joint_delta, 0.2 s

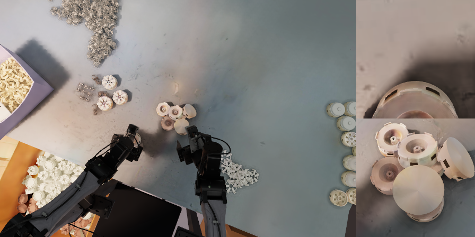R joints 19 98 66 -19 -20 -16, 400 -51 112, 44 52 -73, 68 -73 -10, 85. L joints -19 85 38 -16 -6 -13, 304 170 17, 45 -3 -89, -8 -100 0, 82. Camera 383 -11 897, 9 4 -99, 36 -93 0

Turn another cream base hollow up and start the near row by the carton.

R501501499503504504501 L499493500490500495501
